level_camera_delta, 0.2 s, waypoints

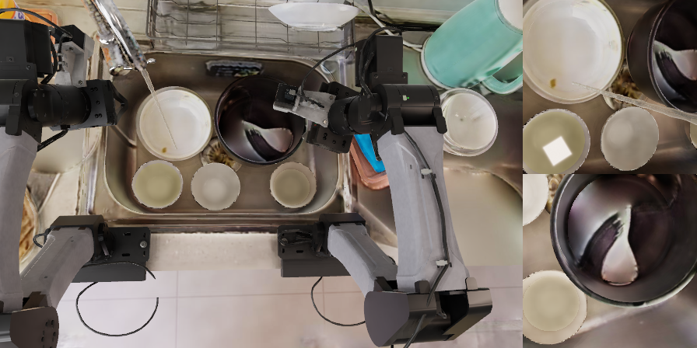R 171 664 220, -30 93 21, 25 -14 96, 56. L -175 656 232, 35 87 34, 93 -38 2, 40. Camera 1049, 12 98 18, 99 -12 0

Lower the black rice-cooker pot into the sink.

R491491489500497505501 L500500500501499501501
